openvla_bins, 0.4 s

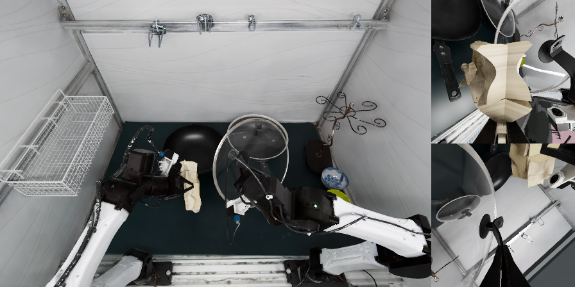R 80 75 615, -32 -43 84, -78 -38 -49, 5. L -84 140 681, 76 14 64, 64 -34 -69, 8. Camera 883, 1 -65 -76

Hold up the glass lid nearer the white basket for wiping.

126 107 147 124 110 165 0 93 119 138 126 106 160 0
